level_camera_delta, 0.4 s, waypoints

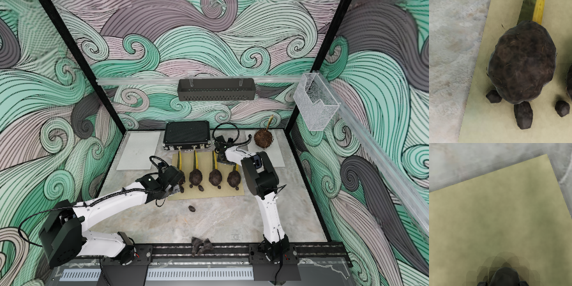R 71 858 609, 14 87 48, 97 -2 -25, 19. L -218 767 393, -6 83 55, 96 -11 27, 53. Camera 880, -1 76 65, 100 1 0

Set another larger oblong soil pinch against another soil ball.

R497421475503504501495 L455465489499543486521
